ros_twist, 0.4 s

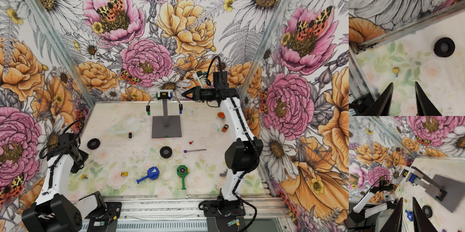R 436 -120 362, 30 90 -30, 52 -42 -74, 20. L 190 433 117, 19 35 -92, 92 -39 4, 43. Camera -140 -58 887, 64 -1 -77, -1 -100 0

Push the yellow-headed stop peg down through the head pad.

right_twist: {linear: {x: 0.000, y: 0.000, z: 0.000}, angular: {x: 0.00, y: 0.00, z: 0.00}}
right_gripper: {position: 0.020}
left_twist: {linear: {x: -0.035, y: 0.036, z: -0.049}, angular: {x: -0.10, y: 0.10, z: 0.22}}
left_gripper: {position: 0.044}
